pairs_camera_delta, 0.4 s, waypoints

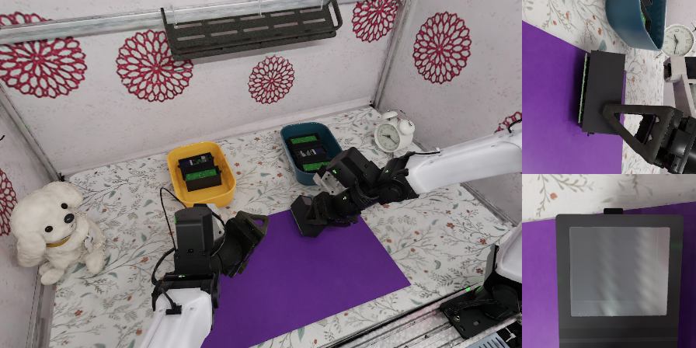R 133 116 752, -55 46 70, 83 19 53, 41. L -8 120 624, 55 -19 82, 43 -77 -47, 68. Camera 651, 0 -72 -69

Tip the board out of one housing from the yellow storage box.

R: position x=-2 y=+14 z=-1 rotation rx=+7.4 ry=+18.8 rz=-21.1 grip=-41 | L: position x=+0 y=+0 z=+0 grip=+1
